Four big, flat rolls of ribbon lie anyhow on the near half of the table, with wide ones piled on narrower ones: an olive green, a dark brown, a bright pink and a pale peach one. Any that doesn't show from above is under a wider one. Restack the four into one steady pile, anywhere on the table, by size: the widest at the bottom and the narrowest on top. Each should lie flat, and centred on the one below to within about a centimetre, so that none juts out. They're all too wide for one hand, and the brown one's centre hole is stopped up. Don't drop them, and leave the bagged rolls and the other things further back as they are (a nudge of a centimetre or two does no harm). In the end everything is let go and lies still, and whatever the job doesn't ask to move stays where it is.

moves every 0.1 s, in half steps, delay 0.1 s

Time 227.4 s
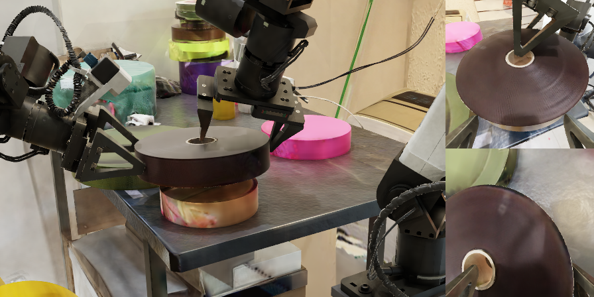C519 R501567453473590534596523515095 L469569447590542515517498402094

R375428554509452543500 L501394541532492490500
R367432559509446543500 L495412554528488490500
R366436561510442541500 L491432565525484491500
R363444564508438540500 L487440577524480492500
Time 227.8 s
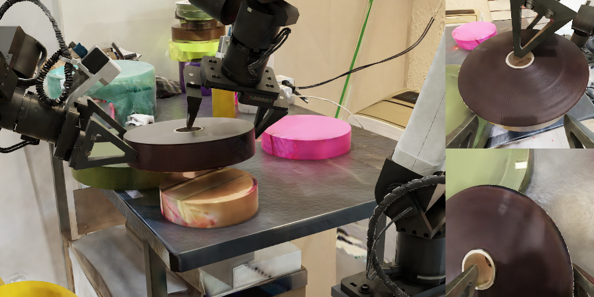C519 R496565462471591530594523523095 L465566453588542524526499404094

R364452562505434539500 L486452583523478494500
R379456536503442538500 L499456567523486494500
R388470525498440533500 L499462572526486493500
R395480515491440527500 L490474580522480496500
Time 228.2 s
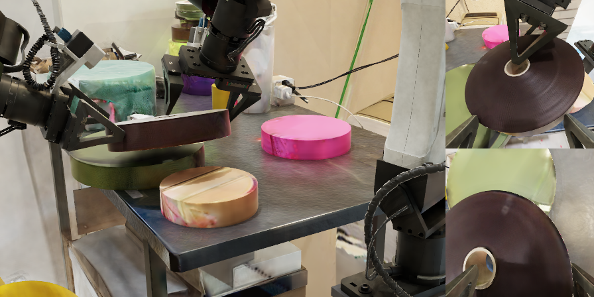C519 R486564475465590526589524538095 L459561461585539535537503407094

R407478501486448527500 L487496572516478499500
R409486497483452525500 L470516584510474503500
R415494494478456520500 L454536593506470505500
R425494488478460520500 L453544590503472506500
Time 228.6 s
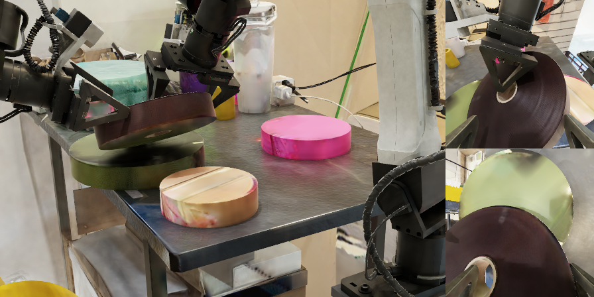C519 R478563486460589523583525550095 L461554466587532538538506408094

R432506483476466517500 L441562591499470511500
R442514477473470513500 L434574587494472512500
R442516477474474511500 L429574587495472513500
R450522470472478510500 L425578583494474512500
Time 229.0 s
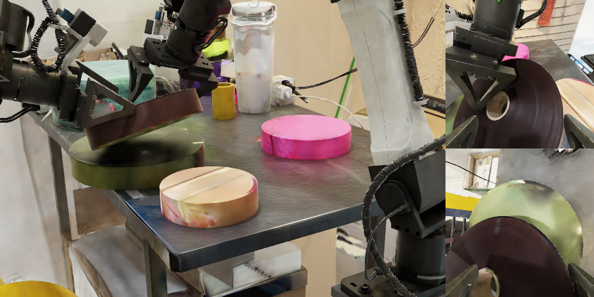C519 R468563497454586521577527557095 L461555473588529538538506408094

R469540452471482508500 L428590568497474514500
R479552446473482508500 L436598561502474514500
R481554438473482508500 L440604554501472516500
R484554435473482508500 L442608551501472516500
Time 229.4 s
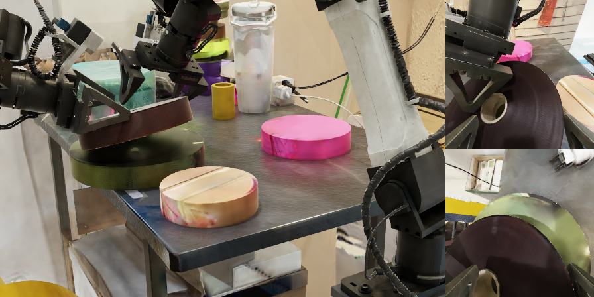C519 R465566499452585521576528558095 L459559475588529537538504408094

R486552432469484507500 L440614545495472518500
R490548429469484504500 L438614544492470519500
R492546428467484503500 L437610544492470520500
R494546425465484502500 L437604544492470520500
